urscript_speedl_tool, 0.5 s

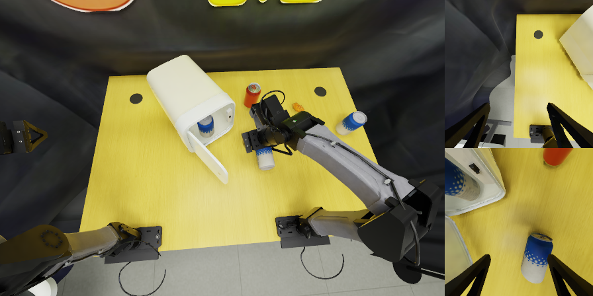R 140 595 258, -16 94 29, 95 7 31, 89. L -481 406 180, -6 87 48, 100 2 9, 92. Camera 717, 3 94 35, 100 -3 0

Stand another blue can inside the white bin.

speedl(in_tool([-0.022, 0.057, -0.036, -0.13, -0.66, 0.27]), a=5) # right
rq_move(8) # right
speedl(in_tool([0.000, 0.000, 0.000, 0.00, 0.00, 0.00]), a=5) # left
rq_move(0) # left
